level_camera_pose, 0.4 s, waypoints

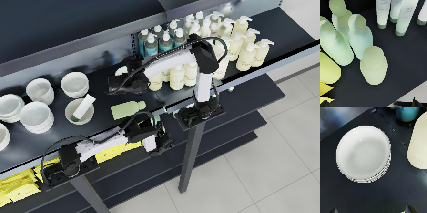R -118 957 737, -16 73 67, 97 25 -4, 65. L -7 1418 714, 6 62 78, 100 1 -9, 80. Camera 1116, 0 84 54, 100 0 0
R470739434484573567597525496065 L498854428506562578600501491080

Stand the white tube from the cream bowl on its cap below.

R445737424459586531585548478064
